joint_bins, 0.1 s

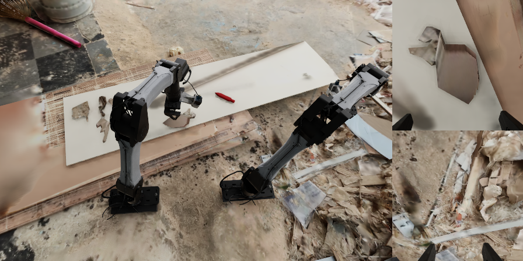R joints -56 126 123 -88 0 -46, 237 -580 141, -1 0 -100, -18 -98 0, 50. L joints -27 119 104 -76 0 72, 353 48 99, -1 0 -100, -99 17 1, 93. Camera -180 -20 891, 47 -2 -88, -6 -100 -1

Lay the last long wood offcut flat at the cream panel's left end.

128 128 128 128 128 128 137 128 128 116 140 128 127 250
